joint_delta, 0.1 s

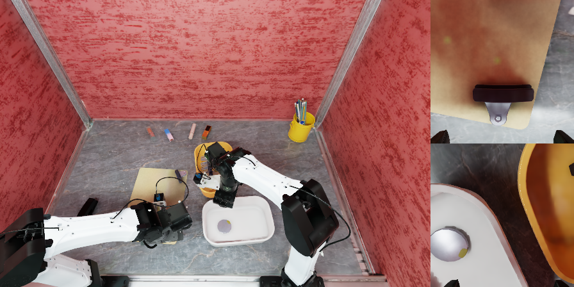R joints 37 101 77 -60 0 -37, 274 -102 106, 9 5 -99, 96 -28 8, 65. L joints -62 84 49 -49 -17 -70, 159 104 69, 30 5 -95, 14 -99 0, 78. Camera -128 -62 888, 63 0 -77, 0 -100 0

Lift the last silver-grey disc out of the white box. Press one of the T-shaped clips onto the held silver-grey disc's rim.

R564368313591485829501 L500500500500500500501
